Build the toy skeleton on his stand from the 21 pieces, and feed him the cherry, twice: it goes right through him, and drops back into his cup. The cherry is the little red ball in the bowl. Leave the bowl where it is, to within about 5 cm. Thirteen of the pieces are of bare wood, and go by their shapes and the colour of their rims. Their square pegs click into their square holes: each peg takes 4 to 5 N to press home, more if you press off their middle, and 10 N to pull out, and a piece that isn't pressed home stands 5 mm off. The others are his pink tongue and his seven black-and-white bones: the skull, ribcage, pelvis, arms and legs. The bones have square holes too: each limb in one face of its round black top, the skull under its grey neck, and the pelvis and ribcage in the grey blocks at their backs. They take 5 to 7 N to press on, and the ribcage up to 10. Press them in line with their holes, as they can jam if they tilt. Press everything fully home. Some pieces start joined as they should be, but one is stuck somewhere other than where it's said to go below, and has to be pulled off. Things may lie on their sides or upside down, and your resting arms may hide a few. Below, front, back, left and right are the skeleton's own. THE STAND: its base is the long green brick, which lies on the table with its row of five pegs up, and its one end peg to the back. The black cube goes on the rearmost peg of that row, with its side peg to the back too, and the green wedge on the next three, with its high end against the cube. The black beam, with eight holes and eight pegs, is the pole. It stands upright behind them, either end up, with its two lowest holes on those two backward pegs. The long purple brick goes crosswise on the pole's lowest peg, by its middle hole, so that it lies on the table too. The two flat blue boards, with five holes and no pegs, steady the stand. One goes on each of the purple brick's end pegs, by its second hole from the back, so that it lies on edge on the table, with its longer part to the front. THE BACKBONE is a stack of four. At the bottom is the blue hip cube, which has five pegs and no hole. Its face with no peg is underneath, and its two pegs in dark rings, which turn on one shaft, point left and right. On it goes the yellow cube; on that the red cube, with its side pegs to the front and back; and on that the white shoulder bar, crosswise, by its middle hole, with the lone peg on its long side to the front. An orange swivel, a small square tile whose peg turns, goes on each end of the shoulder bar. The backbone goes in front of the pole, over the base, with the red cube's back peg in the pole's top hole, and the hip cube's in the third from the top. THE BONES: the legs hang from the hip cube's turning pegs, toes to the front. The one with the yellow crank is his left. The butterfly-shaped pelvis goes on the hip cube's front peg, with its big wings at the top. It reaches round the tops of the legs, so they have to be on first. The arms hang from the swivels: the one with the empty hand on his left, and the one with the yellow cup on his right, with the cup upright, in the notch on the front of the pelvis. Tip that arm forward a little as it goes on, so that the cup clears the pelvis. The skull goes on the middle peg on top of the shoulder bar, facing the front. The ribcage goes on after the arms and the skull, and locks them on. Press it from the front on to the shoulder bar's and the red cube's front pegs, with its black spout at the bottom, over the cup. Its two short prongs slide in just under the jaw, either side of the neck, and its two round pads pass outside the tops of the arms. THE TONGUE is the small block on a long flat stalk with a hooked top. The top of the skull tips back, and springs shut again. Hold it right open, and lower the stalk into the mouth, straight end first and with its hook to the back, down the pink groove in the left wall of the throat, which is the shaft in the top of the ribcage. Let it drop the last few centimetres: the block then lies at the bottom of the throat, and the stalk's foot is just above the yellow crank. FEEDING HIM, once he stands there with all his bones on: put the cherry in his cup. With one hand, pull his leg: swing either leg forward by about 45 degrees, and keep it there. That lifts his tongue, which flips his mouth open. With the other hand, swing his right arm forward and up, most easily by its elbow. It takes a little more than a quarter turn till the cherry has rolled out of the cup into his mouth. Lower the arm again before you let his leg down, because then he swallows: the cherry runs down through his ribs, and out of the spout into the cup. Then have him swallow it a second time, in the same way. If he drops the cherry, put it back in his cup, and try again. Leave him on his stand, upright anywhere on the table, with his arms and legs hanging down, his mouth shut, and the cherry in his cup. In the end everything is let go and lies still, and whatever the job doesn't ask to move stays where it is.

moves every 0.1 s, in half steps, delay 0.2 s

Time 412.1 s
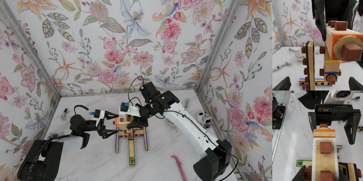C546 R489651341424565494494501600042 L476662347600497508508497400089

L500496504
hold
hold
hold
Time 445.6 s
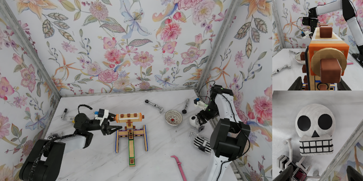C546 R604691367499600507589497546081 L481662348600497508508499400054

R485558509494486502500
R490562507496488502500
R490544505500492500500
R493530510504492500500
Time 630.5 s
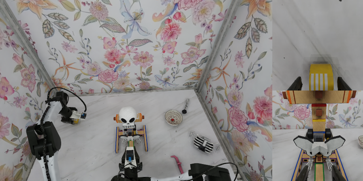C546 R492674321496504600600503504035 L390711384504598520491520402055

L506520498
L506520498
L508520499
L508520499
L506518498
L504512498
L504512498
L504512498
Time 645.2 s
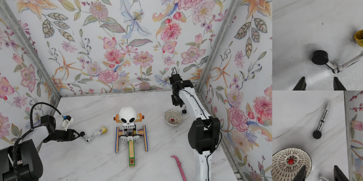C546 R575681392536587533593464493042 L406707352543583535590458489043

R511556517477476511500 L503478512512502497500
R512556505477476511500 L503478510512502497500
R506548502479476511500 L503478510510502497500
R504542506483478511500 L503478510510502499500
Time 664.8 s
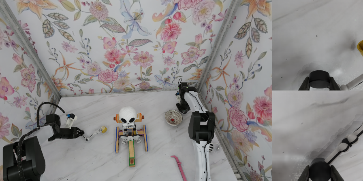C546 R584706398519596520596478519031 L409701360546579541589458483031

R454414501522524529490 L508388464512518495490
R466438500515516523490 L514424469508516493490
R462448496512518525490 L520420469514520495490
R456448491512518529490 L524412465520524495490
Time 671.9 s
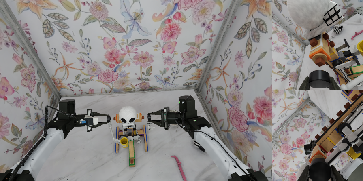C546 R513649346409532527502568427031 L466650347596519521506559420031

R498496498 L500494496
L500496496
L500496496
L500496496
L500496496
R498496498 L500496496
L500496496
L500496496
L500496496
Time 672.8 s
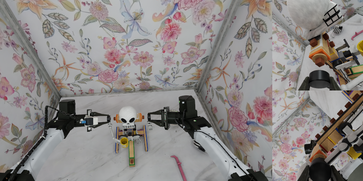C546 R513649346409532527502568427031 L466649347596519521506559420031

L500496498
hold
hold
hold
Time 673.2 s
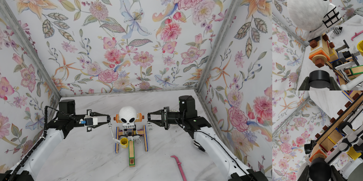C546 R512649346409532526503568427031 L466649346596518520506559420031

hold
R494498500 L506500500
R490498499 L512500501500500500490
R490498499500500502490 L514500501
R490498503 L516502501498500500490
R490500503498502502490 L516502505
R490504503 L512504505498498500490
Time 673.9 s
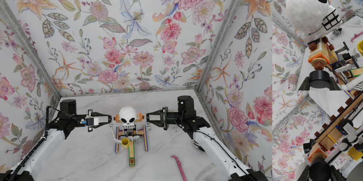C546 R511648345408531525503569427031 L468649346597518519505559419031

R496506506 L508504506
R500508508 L501504508
R501510508 L500502508
R501510508 L500504508
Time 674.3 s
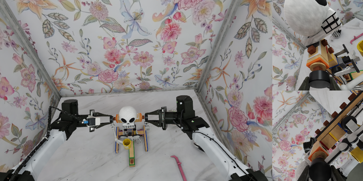C546 R509647345408530524503569427031 L469649345597517518505558419031

R501510508 L500504506
R501512508 L500504506
R503512508 L500504506
R503512508 L500504506
R503512508 L500504506
R503512508 L500504506
R503512508 L500504506
R503512508 L500504506
R504512506 L500504506
R502512504 L500502504
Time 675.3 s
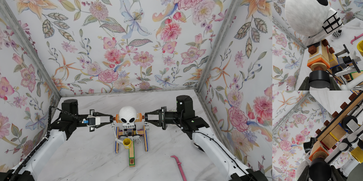C546 R509647345408530525503569427031 L469649346597517519505558419031

R502510504
R502510502
R502510502
R502510502
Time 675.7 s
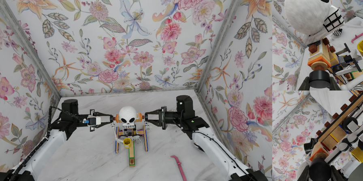C546 R509647346408530525502569427031 L469649346596518519506558419031

R502510502
R502510502
R502510502
R502510502
R500508502
R500506502
R500504502
hold
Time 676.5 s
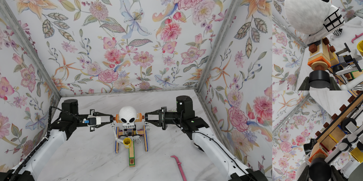C546 R509648346408531526502568427031 L469649346596518519506558419031

hold
hold
L506500500
L512500501
L512500501
L506502502
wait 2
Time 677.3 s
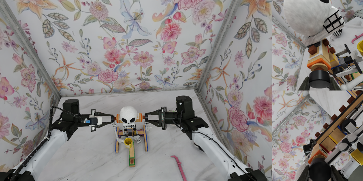C546 R509648346408531526502568427031 L471649346597518519505558419031

hold
R496500500 L504500500
R492502500500500504490 L508500500500502502490
R492502500 L508500500
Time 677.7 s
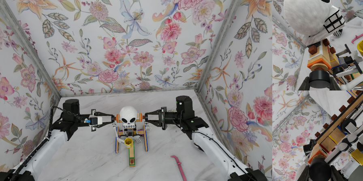C546 R509648346408531526502568427031 L471649346596518519506558419031

R492500498 L506500500
R492496498 L504500502
R494496498
R494498498
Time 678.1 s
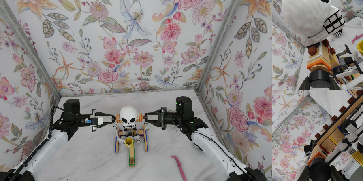C546 R509649346408530526501568426031 L472649346596518519505558419031

R496498496
R496498496
R496498496
R496498496
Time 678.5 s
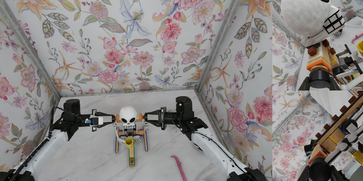C546 R509648346408529526501568426031 L472649346596519519505558419031

R496498496
R496498496
R496498496
R496498496
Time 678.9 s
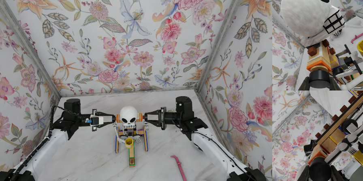C546 R509648346408529526501568426031 L472649346596519519504558419031

R496498496
R496498496
R496498496
R496500498
R498500498
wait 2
R496498498
R492498496500502498490
R492498496
R494500496
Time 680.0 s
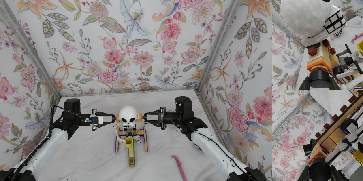C546 R508648346408529526501568427031 L472649347596519519505558419031

R496500496 L502498496
R496500496 L502498496
R496500496 L502498496
R496500496 L502498496
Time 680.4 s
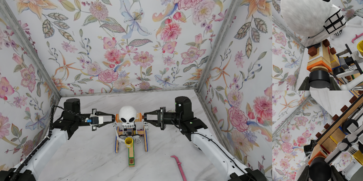C546 R508648346409530527500568427031 L471649347596519519505558419031

R496500496 L502498496
R496500496 L502498496
R496500496 L502498496
R496500496 L502498496
R498500496 L502498496
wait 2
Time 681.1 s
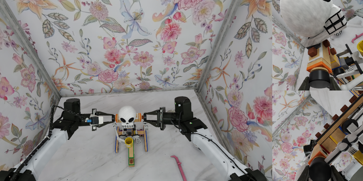C546 R507648346409530527501568427031 L472649347596519519505558419031

hold
R496500498 L504502500500504496490
R494500496498498498490 L506504504500508494490
R492498496 L508504502500508494490
R490498495 L508502500502508496490
R488498495500496500490 L508502499500506496490
R486498493 L510502497500506498490
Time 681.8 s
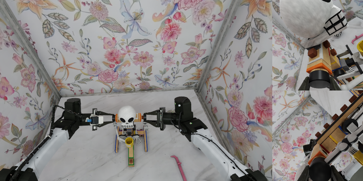C546 R507648346409530528500568427031 L472649347597517518504558419031

R484498493498494500490 L512502497500506498490
R484498493498494500490 L512502497500506498490
R484498493498494502490 L512502497500506498490
R494498500 L506504500
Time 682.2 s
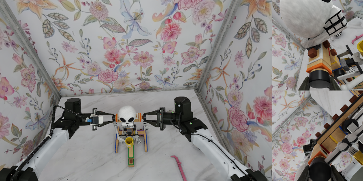C546 R506648345409531527501568427031 L473649347597517516503559419031

R490496495500494502490 L510502497498506498490
R485494491500490504490 L514500493498508496490
R481492487500488504490 L519500489498510496490
R477492481500484504490 L521498485500512496490
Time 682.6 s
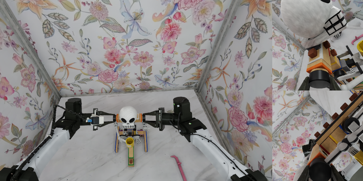C546 R506648345409531528501568427031 L473649347597517516504559419031

R475490480502484506490 L523498483500512496490
R475490478502482506490 L523498481500514496490
R475490478502482506490 L523498481500514496490
R475490478502482506490 L523498481500514496490
R481492485502486504490 L517500487500510496490
R485494489500488504490 L513500491500508498490
R488496493500492502490 L508502495500506498490
R492498496500494502490 L506504498500504498490
R494498500 L504504500500502500490
R498500502500498500490 L500506502500500500490
R502500506 L496506506500498500490
R502500504 L498506506
R502500504 L498506504
R502500504 L498506504
R500500504 L498506506
R502500504 L498506506
R500500504 L498506504
R500500504 L498506504
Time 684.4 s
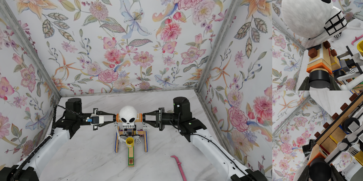C546 R506648345409531528501568426031 L473649347597516516504558419031

R502500504 L498506504
R502500504 L498506506
R500500504 L498506506
R500500504 L498506504
R500500504 L498506504
R500500504 L498506504
R500498504 L498500502
R500496502 L500496498500496500490
R500496504500492500490 L500494496500492500490
R500496504500488500490 L499494492500488500490
R500496506500486500490 L499494490500486500490
R500496506502486502490 L501494490502484502490
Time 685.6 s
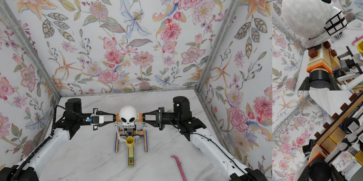C546 R506648346409532525503567426031 L473649347597516518506557418031

R500496506502486502490 L502492492502484502490
R500496506502484502490 L500492492502482502490
R500496506502484500490 L500492492502482500490
R500496506502484500490 L500494492502482500490
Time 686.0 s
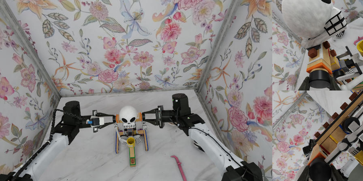C546 R506648347407531519507567426031 L473649346596516524511557419031

R500498504504486500490 L500494492502484500490
R500498504502488502490 L502494494502486500490
R502500502502492502490 L502496496502490500490
R500502500502494502490 L500498498502492500490
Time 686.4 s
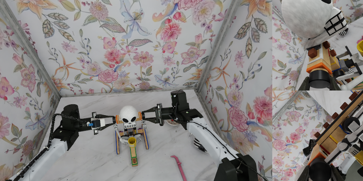C546 R506648348406532513513567427031 L473649344594516531516557420031

L500498498502494502490
hold
hold
hold
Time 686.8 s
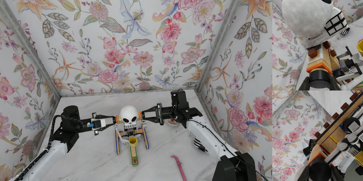C546 R506648348406531512513568428031 L473649344593516532518557420031

hold
hold
hold
hold
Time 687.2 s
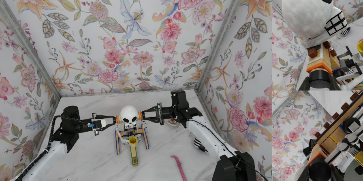C546 R506648348406531511514568428031 L473649344593517533518557420031

hold
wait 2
R500500498500500500516 L500500500500500500516
R500500500500500500516 L500500500500500500516
R500500500500500500514 L500500500500500500514
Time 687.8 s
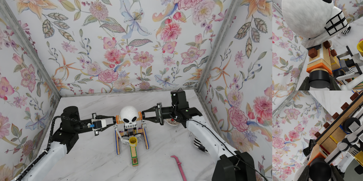C546 R506648348405531511514568428032 L473649344593517534519558420032

R508498506 L492502507
R538490506502506498500 L470502506
R566482504502506498500 L452500499
R588484501506510492500 L438498492
